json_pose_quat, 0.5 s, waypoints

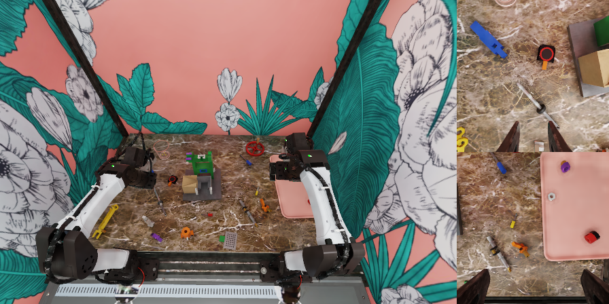R 297 -289 252, 38 0 -92, -1 -100 0, 92. L 312 269 154, 40 -5 -92, -14 -99 -1, 31. Camera -122 -60 910, 63 -1 -78, 1 -100 2
{"right": {"position": [0.297, -0.289, 0.252], "rotation": [0.001, 0.981, -0.005, 0.195], "gripper": 0.092}, "left": {"position": [0.312, 0.269, 0.154], "rotation": [0.010, 0.976, -0.072, 0.204], "gripper": 0.031}}

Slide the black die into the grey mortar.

{"right": {"rotation": [0.001, 0.981, -0.005, 0.196]}, "left": {"position": [0.346, 0.242, 0.057], "rotation": [0.043, 0.954, -0.162, 0.249], "gripper": 0.030}}
